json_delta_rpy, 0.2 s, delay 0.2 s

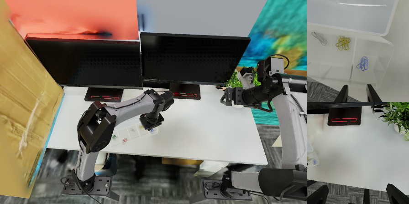R 294 -303 289, 41 16 -90, 2 -99 -16, 92. L 268 36 76, 1 6 -100, 53 -85 -5, 30. Camera -100 22 838, 57 1 -82, 3 -100 1

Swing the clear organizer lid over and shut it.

{"right": {"position": {"x": 6.4, "y": 14.1, "z": -8.8}, "rotation": {"roll": 2.6, "pitch": 0.6, "yaw": -0.2}}, "left": {"position": {"x": -2.7, "y": 7.0, "z": 1.6}, "rotation": {"roll": 0.6, "pitch": -1.4, "yaw": -0.6}, "grip": 0.33}}
